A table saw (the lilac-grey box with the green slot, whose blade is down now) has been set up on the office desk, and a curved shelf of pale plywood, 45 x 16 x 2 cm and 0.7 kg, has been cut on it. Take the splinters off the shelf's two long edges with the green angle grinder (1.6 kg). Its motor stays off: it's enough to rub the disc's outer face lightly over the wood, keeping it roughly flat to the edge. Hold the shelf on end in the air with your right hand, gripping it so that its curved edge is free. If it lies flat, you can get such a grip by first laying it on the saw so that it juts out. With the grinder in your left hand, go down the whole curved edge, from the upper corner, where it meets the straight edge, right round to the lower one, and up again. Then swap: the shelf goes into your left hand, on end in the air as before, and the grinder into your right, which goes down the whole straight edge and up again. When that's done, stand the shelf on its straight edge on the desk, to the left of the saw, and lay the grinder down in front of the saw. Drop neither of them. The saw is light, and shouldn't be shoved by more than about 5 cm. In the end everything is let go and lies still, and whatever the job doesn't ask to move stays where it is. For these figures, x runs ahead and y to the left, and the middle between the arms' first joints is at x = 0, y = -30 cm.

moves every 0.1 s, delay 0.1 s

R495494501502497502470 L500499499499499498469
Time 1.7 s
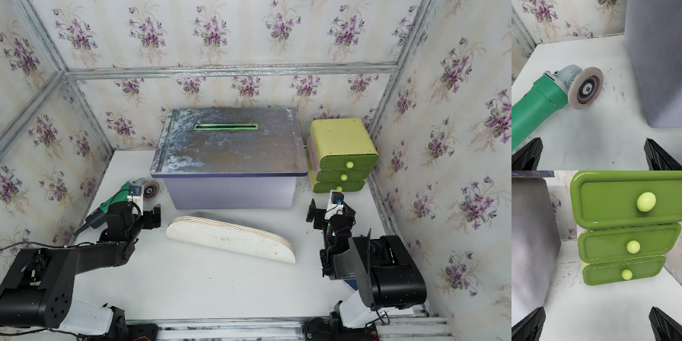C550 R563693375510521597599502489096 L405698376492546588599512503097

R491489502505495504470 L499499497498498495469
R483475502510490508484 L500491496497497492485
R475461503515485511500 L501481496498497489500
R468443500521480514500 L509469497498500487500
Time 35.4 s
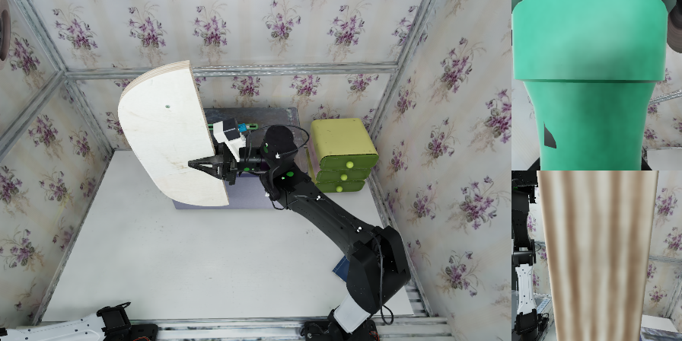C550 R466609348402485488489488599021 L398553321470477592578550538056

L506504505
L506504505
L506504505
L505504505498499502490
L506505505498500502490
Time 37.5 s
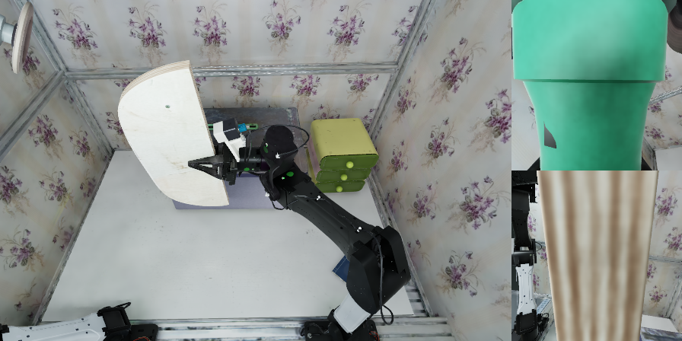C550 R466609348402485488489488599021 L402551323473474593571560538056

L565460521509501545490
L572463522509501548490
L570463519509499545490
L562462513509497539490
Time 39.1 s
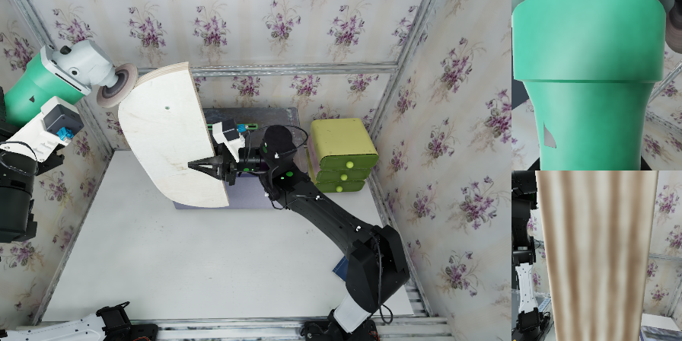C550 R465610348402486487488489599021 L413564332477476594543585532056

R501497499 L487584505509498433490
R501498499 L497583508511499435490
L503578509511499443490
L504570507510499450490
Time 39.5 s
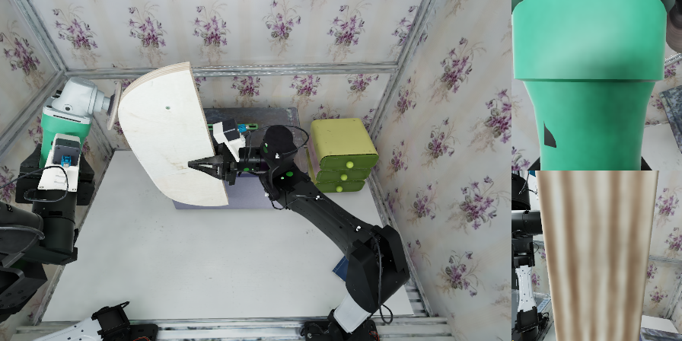C550 R465609348402485487489488599021 L413592335471488595581550531056

L503562504508497461490
L500559502505495470490
L495557500502493479490
L490555498499491486490
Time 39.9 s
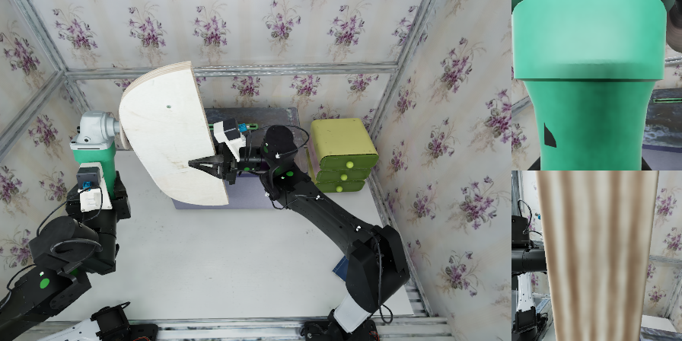C550 R466609348402485488490488599021 L420615339473494596594518528056

L488554497498489490490
L487553497498489492490
L489553497498489492490
R499502499 L491554498498489492490
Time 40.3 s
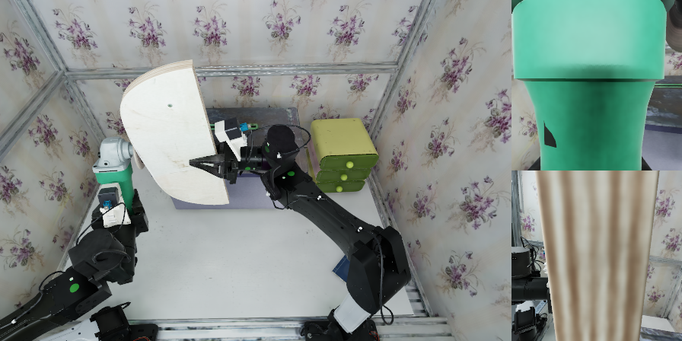C550 R466608348402485488490488599021 L422634341474499597596510526056

R499503500 L495553499499491488490
R499502500 L499553500500492485490
R499502500 L505552500500493481490
L509550501501493478490
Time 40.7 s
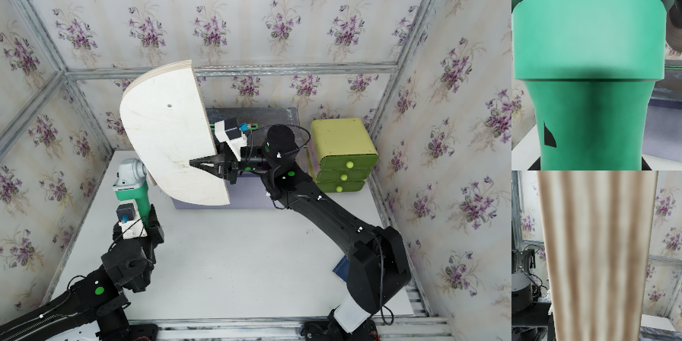C550 R466609348402486488490488599021 L427654343477506597597499523056

L518544501502495473490
L525541501502497470490
L538533500502499465490
R498499498 L548525499503501461490
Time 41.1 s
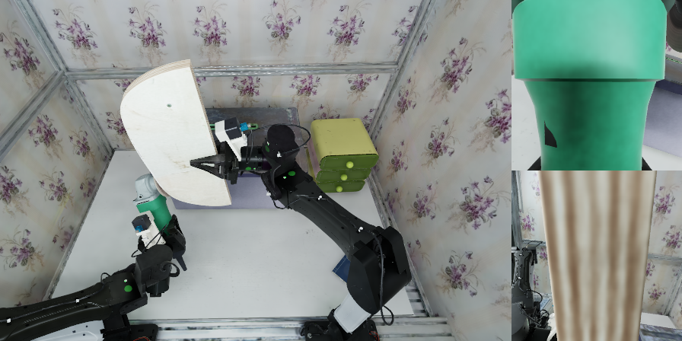C550 R467609349402486489490490599021 L439671345487516598593468517056

R498499498 L558514499504501460490
R498500498 L564501499506501459490
R498501499 L562480503510495458490
R499503502 L558461508514489456490
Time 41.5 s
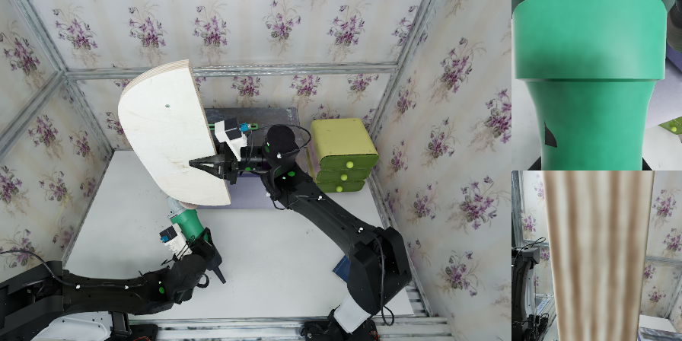C550 R466608347402485488489487599021 L463689344512528595577436509056

R500505505 L550447513516482455490
R500506506497501498490 L542441516516478457490
R500506505497501498490 L537436517516477459490
R499507505497501498490 L533433516515476461490
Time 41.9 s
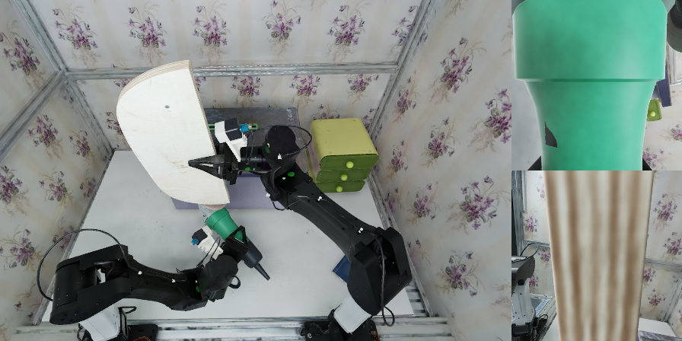C550 R466607347402484487489486598021 L491688346527519594542409507056

R499507505497500498490 L530426515514476462490
R499507505497500498490 L529420513512477462490
R498507504497500498490 L523419510511480468490
R498507504497500498490 L520421506509484474490
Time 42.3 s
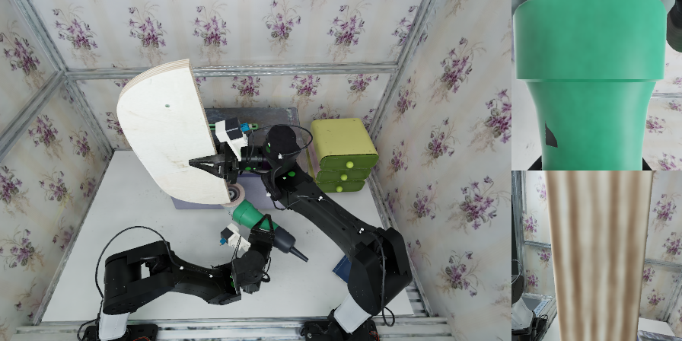C550 R467607347402484487490486598021 L512678350526502597501400502056

R498508504498500498490 L516430501508489485490
R498508504498500498490 L517438497507493493490
R498508504498500498490 L514457495506494498490
R498507503 L511474495504495501490
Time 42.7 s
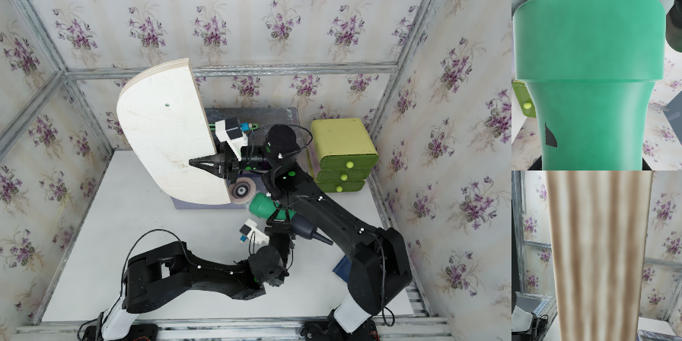C550 R466607347402485488490487599021 L524666351523490597473404496056

R499504501 L486504499500491500490
R502496497 L463530505496488498490
R504489494505500503490 L446539502494487500490
R504487493506500503490 L436541500493487504490
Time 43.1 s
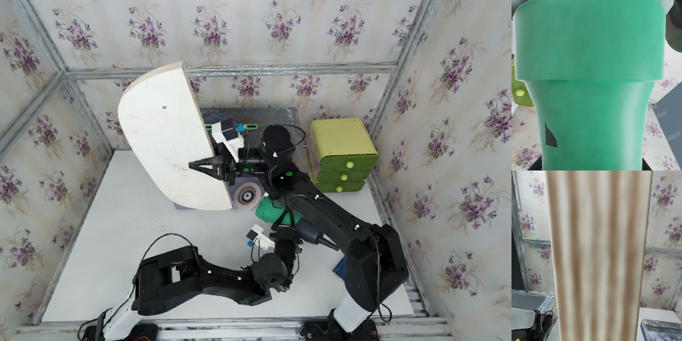C550 R465612349401488488489494599021 L525670348525487596464407497056

R504487494506500503490 L448521502495486505490
R504487494505500503490 L463497504498487504490
R504488494504500503490 L476477505501488501490
R503488494504500503490 L481475504501490502490
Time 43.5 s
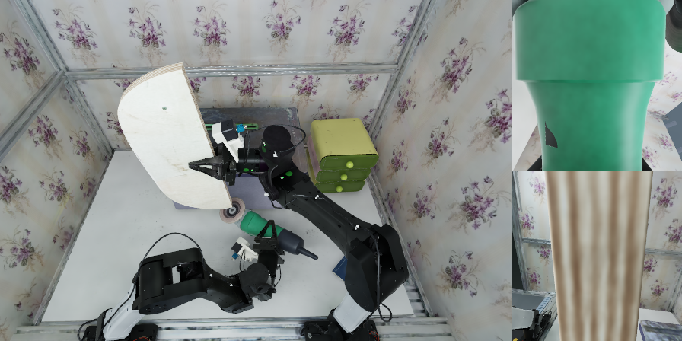C550 R465612349401488488489492599021 L515683347522493597466406501056

R503490495503500502490 L481478504500490504490
R503493496 L482480504500490506490
R501496499 L482481504500490506490
R500500500 L483481504500491506490
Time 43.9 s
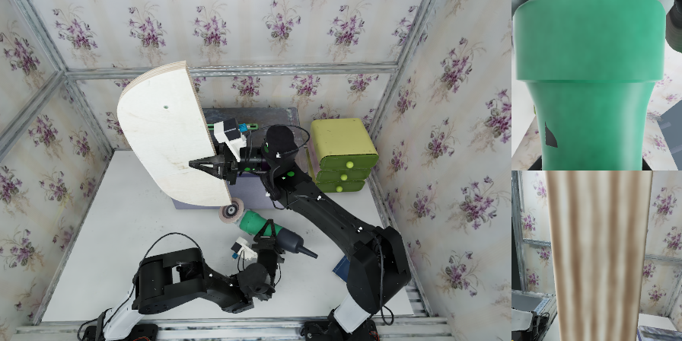C550 R466609348402486488490488599021 L514682347520492598464407500056

R499502501 L486483503500492505490
R499502502 L490489502500495505490
R499502502 L495499501500497505490
R499502502 L500508500499500506490
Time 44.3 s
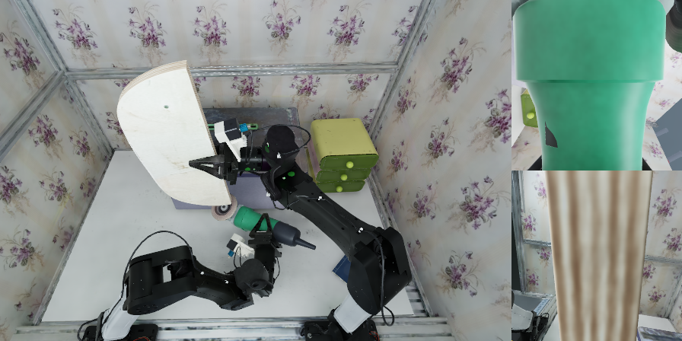C550 R466608348402486488490488599021 L510675348513491599464407496056

R499502501 L503511499499501505490
R499502501 L504510499499502504490
R499502501 L505508499500502502490
R499502502 L504507499
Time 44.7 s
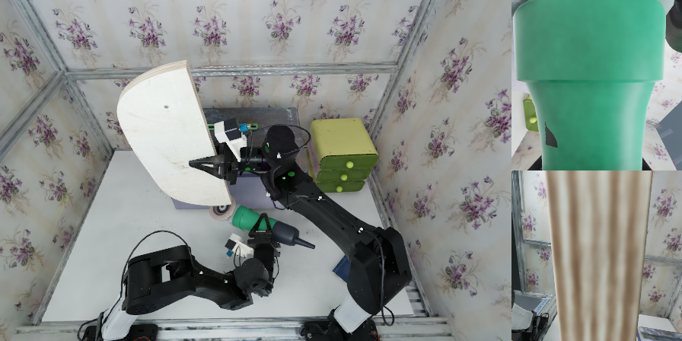C550 R466609348402486488490488599021 L510676349511492599467406496056

R499502502 L504506499
R499501501 L504506499
L504505499
L504506499
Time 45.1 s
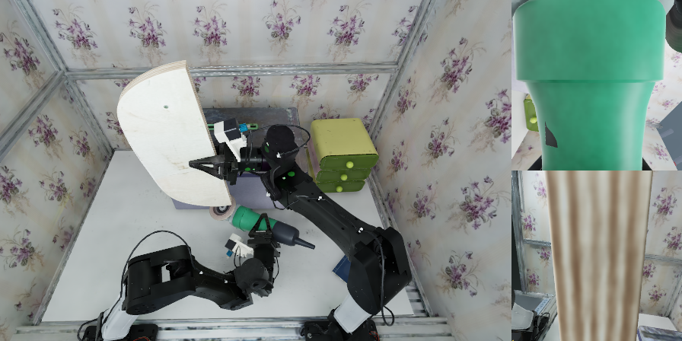C550 R466609348402486488490489599021 L510676349511492599468405496056

L503505499
L503504499
hold
hold
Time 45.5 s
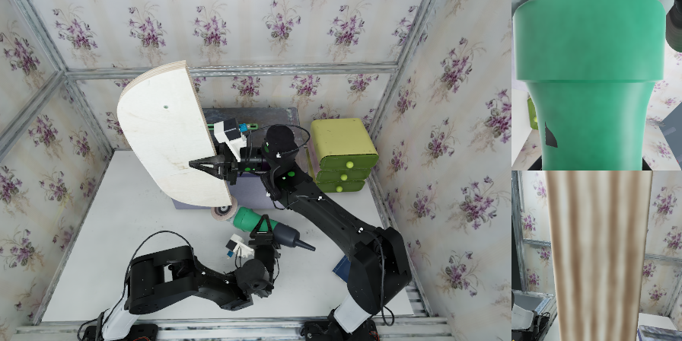C550 R466609348402486488490489599021 L510678348513493599469405497056

L499497500
L499497500
L499498500
hold
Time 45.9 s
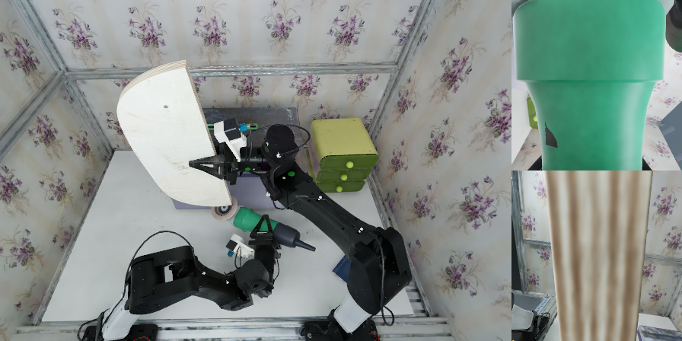C550 R466609348402486488490489599021 L511677348513492599468405497056

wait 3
L497493490499499499490
L495488480498498498490
L488480491498498497490
L482471504499497496490
L467470512499492496490
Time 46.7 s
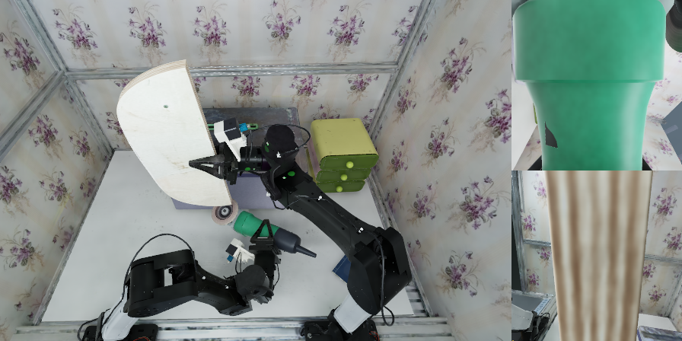C550 R466609348402486488490488599021 L511678345515494599470405498056

L454475515499487496490
L445491510498486507490
L442505504497486518490
R500504501 L436511501497486530490
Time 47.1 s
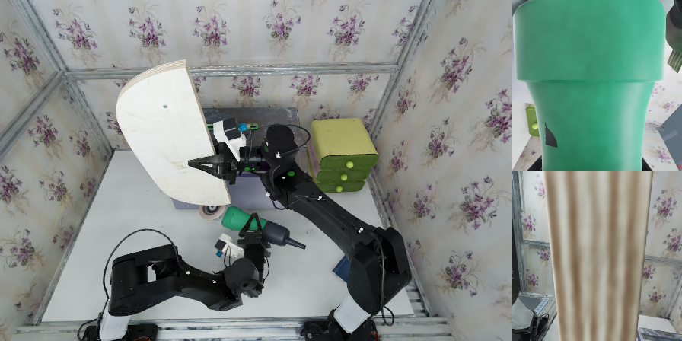C550 R466608347402486488490488599021 L501675347509495599474404497056

R500503500 L433511500497486537490
R500503500 L428505500497486539490
R500502500 L425500501497484540490
R500502499 L422494500497482541490
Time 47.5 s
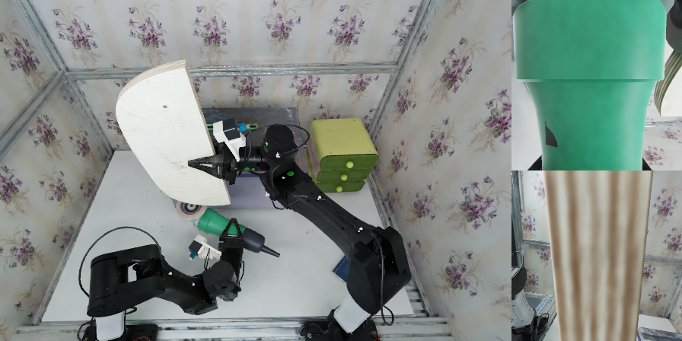C550 R466608348402486488490488599021 L482680347503499600512401499056

R500502500 L421492500497481542490
R500503500 L420488499496480545490
R500504500 L420483499496480546490
R500503500 L426475498496480546490
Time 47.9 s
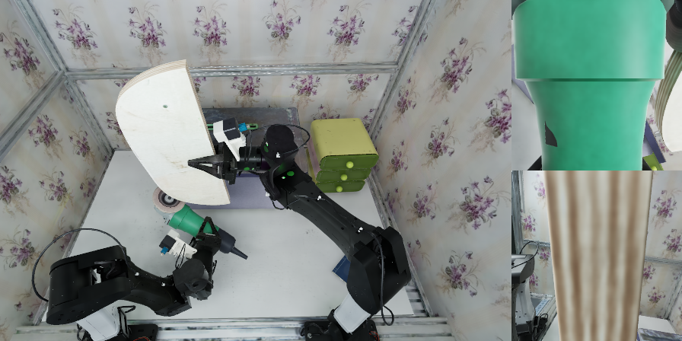C550 R466608348402485488490487599021 L460677347492500600551414504056

R500504500 L433471497496480545490
R500503499 L447466495495482544490
R500502499 L458463494494484543490
R500502500 L473461494494488540490
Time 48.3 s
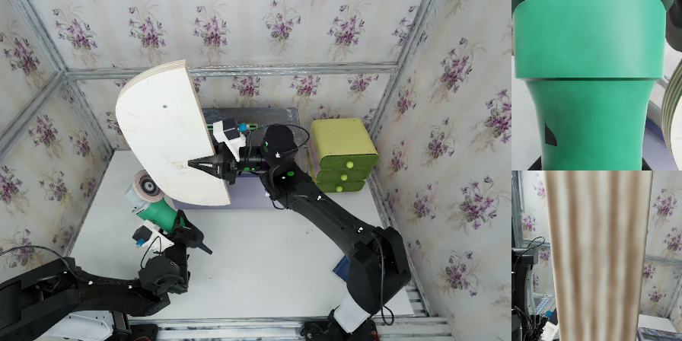C550 R466608348402486488490488599021 L441665346477494597580441515056

L484461494493492538490
L495457496494495532490
L504448498497499526490
L512436500500503520490
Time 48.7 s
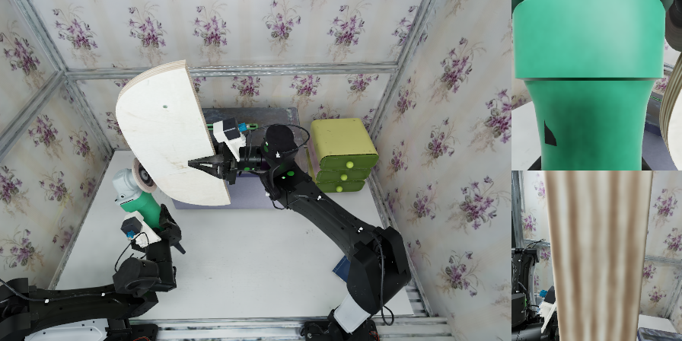C550 R466608348402486488489488599021 L433652343469490595592471527056

R499503500 L518427500503508516490
R499503499 L521424499503510516490
R499503500 L523424499503512517490
R499502499 L524424500502513521490
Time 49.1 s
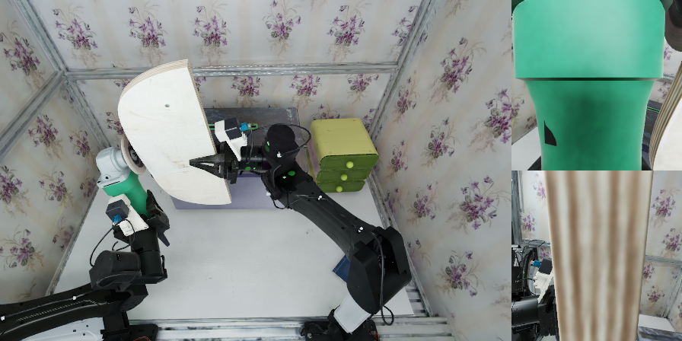C550 R466608348402486488490488599021 L430632340466488593593480531056

L525424501502514525490
L526424501500514531490
L527424502500514535490
L529425504498513542490
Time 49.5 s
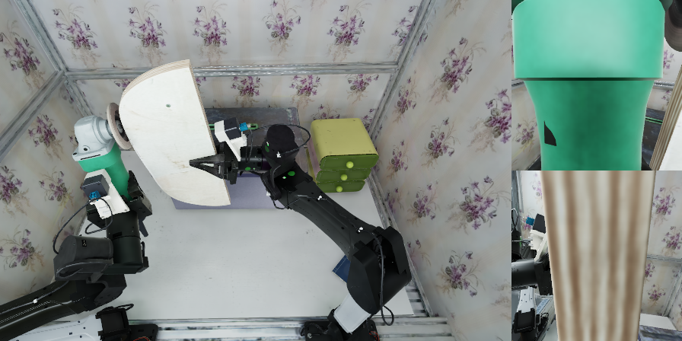C550 R466609348402486489490489599021 L426611338466487593594495533056

L531427506498512546490
L534429507497511551490
L538431509497511554490
L543433510499511555490
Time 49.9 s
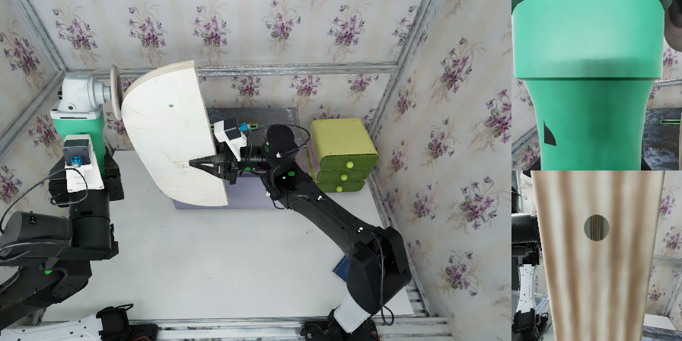C550 R466609348402486489490489599021 L423588336469485594589529535056

L547434511500511554490
L552435511504512551490
R500498500 L555434510506513548490
R501497500 L561436510510514542490
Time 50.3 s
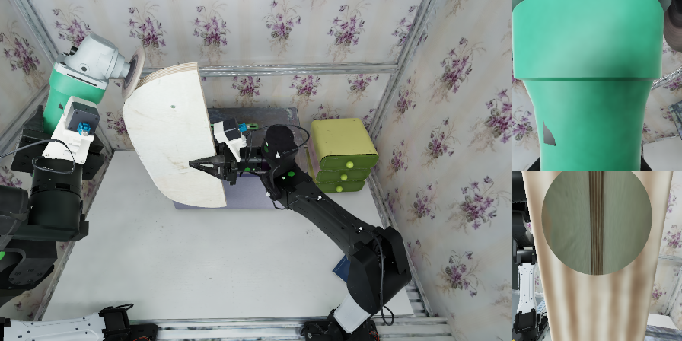C550 R466610348402487488490489599021 L424567335475479594565569533056

R501497500 L565438509512514538490
R501496500 L569443508515515531490
R501496500 L568445505517516525490
R501496500 L566450502518517518490
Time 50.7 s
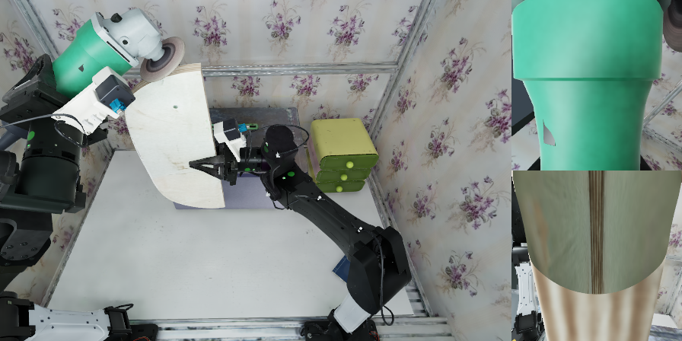C550 R466610348402487488489490599021 L435550338486469594533588534056

R501496500 L562453498519517511490
R501496500 L547459494518516504490
R501496500 L531462490517514497490
R501495500 L506462482516512489490
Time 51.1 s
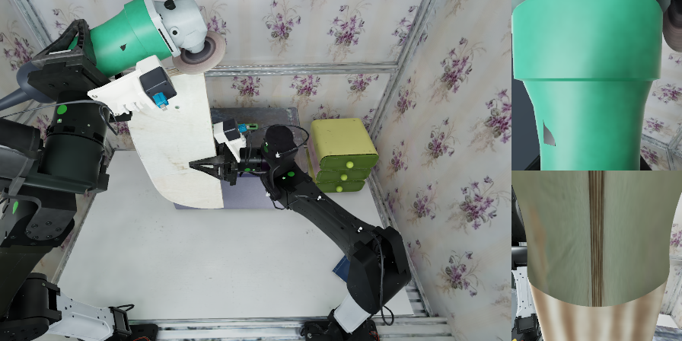C550 R466610348402487488489490599021 L450542340499460592515591539056

R501496500 L485460474516511482490
R501496500 L486463463514517476490
R500497500 L491464454513522471490
R500497500 L476478454507521470490
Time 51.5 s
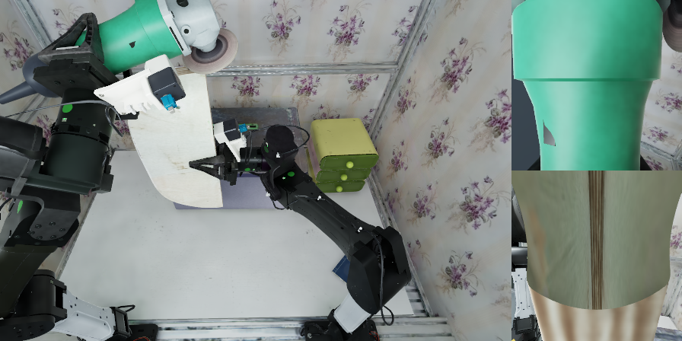C550 R466610348402486488489489599021 L454539336505458591518590540056

R500498501 L454492461501517471490
R500498501 L425518475492513464490
R500498501 L405537485484511453490
R500498501 L402555492483509442490
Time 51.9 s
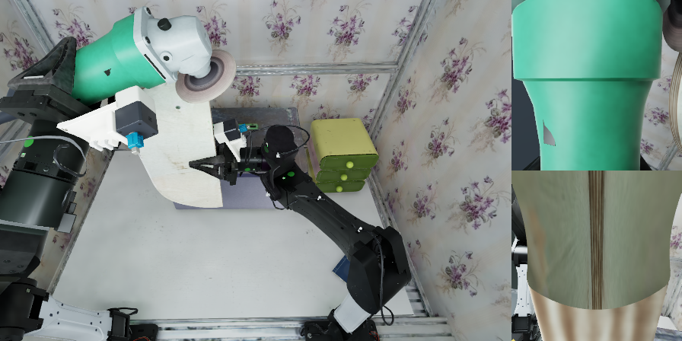C550 R466609348402486488489489599021 L448544325515460591531589534056

R500498501 L412565497485507435490
R500498501 L436562502491501443490
R500498501 L461557506496497454490
R500498501 L500536509500502469490
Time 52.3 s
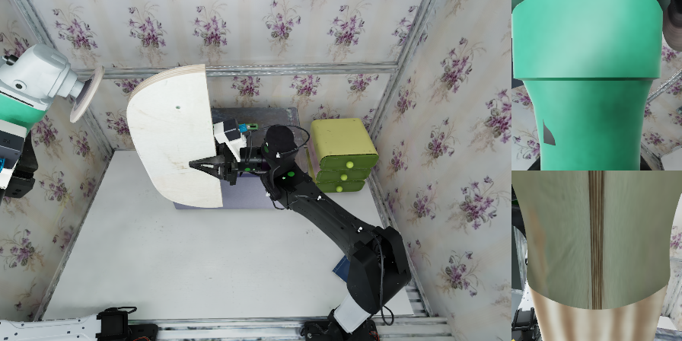C550 R466609348402486488489488599021 L408564321489472596566570527056

L532518514502509483490
L549503517504514492490
L552498517505515496490
L549496516505514497490
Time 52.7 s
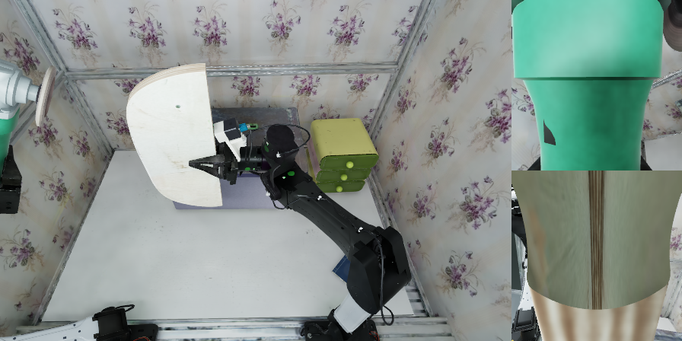C550 R466609348402486488489488599021 L400572320477478595575557532056

L545494514505513497490
L540493512506513496490
L532492508507512496490
L519491502507511494490
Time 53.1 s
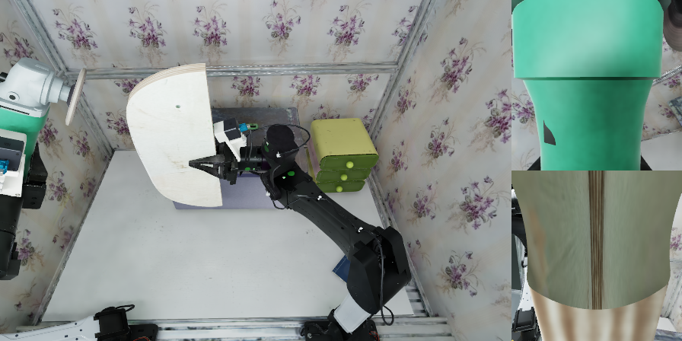C550 R466609348402486488489488599021 L409573324481479596574561528056

L506490497507508491490
L492490494505504489490
L484490493504501487490
L483492494503499489490
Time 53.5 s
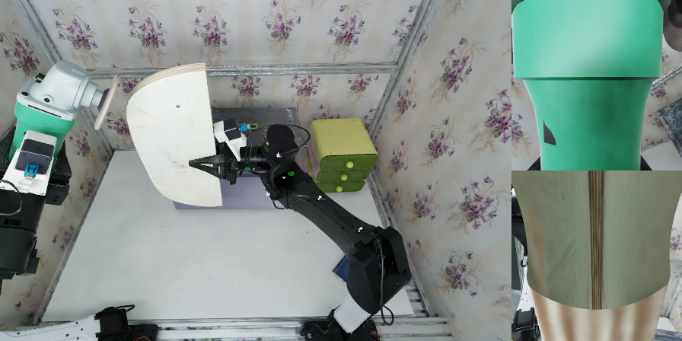C550 R466609348402486488490488599021 L416573326492475597575562522056

L485494495502498492490
L487494496501497495490
L493496499500498497490
L497499501
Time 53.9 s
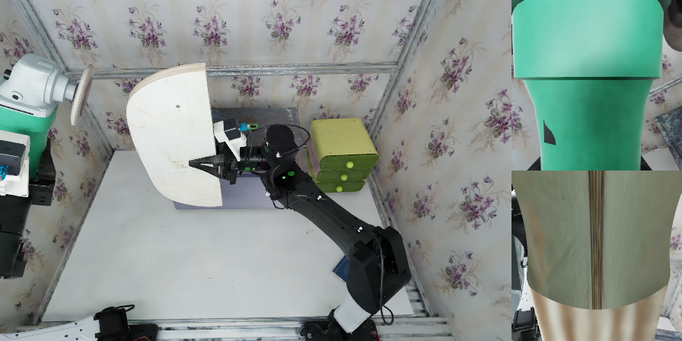C550 R466609348402486488490488599021 L412571324490473596581554523056

L500501502498498501490
L503503502498498503490
L506505503498499504490
L505505503498499504490
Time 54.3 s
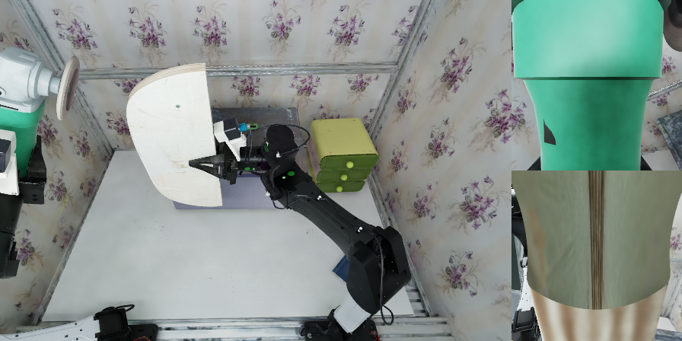C550 R466609348402486488490488599021 L410570323488473595582551525056

L506505503498499504490
L505504502499500503490
L504504502499500503490
L503503501
